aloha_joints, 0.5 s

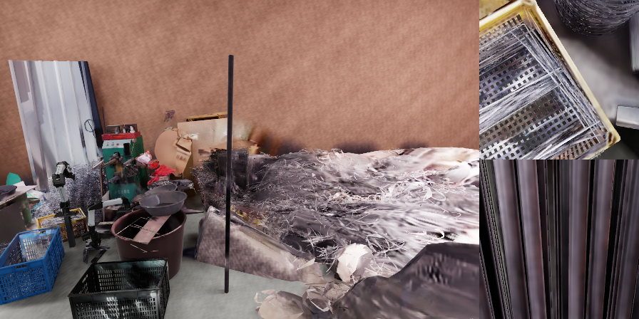R joints 123 174 91 -14 0 56, -189 -14 64, 5 -9 -100, 91 -40 8, 35. L joints 12 76 97 -83 6 11, 277 355 694, 47 1 -88, 0 -100 0, 95. Camera -2707 -1062 1608, 95 -19 -24, -19 -98 0
[0.218, 1.332, 1.690, -1.444, 0.099, 0.189, 1.00, 2.141, 3.030, 1.596, -0.236, -0.003, 0.974, 0.37]

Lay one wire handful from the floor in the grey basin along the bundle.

[0.302, 1.345, 1.689, -1.439, 0.105, 0.218, 1.00, 2.109, 2.745, 1.490, -0.340, -0.015, 0.997, 0.00]
